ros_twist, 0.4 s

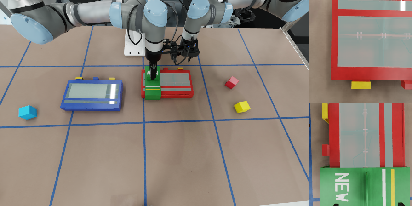R 362 47 142, -1 -1 -100, 100 -2 -1, 88. L 245 232 94, -1 0 -100, -2 -100 0, 87. Camera 803 7 704, -41 7 -91, 5 100 5

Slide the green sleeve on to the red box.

right_twist: {linear: {x: 0.000, y: 0.000, z: 0.000}, angular: {x: 0.00, y: 0.00, z: 0.00}}
right_gripper: {position: 0.088}
left_twist: {linear: {x: -0.004, y: 0.002, z: 0.012}, angular: {x: 0.00, y: 0.00, z: 0.00}}
left_gripper: {position: 0.087}
